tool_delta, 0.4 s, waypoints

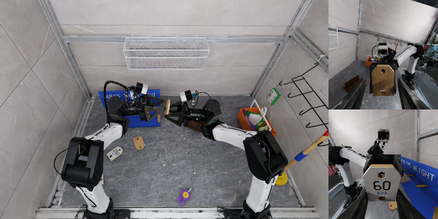R 19 593 478, -99 -13 -1, -4 23 97, 51. L -11 558 489, 99 -12 6, 3 -23 -97, 64. Camera 891, 1 77 64, 100 -1 0

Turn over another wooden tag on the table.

R484519512488496512460 L498500474499500501501
